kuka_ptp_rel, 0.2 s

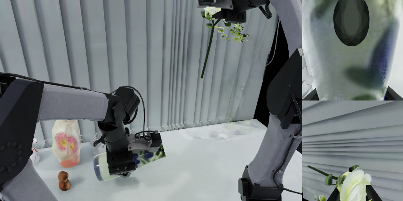R joints -17 77 113 -59 -30 -93, 341 -243 493, 91 25 -33, 35 -7 93, 33. L joints -41 73 47 -40 -4 56, 228 58 99, 35 -19 -92, -93 6 -36, 81. Camera -334 133 560, 87 -24 -43, -27 -96 0

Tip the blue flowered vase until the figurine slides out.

R: GRIP(0.0)
L: PTP_REL {A1 -0.59, A2 0.02, A3 -0.32, A4 -1.85, A5 -2.19, A6 1.36}
L: GRIP(39.1)
